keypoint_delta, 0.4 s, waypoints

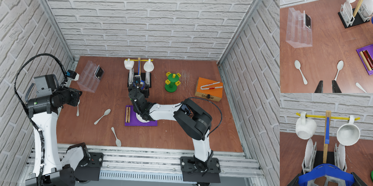R -12 756 549, 0 19 98, 100 -7 2, 67. L -299 644 414, 23 70 67, 94 1 -33, 14. Camera 932, -1 84 54, 100 1 0

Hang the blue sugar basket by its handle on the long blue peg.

R493485511510476505501489499 L501500499502501500493500502
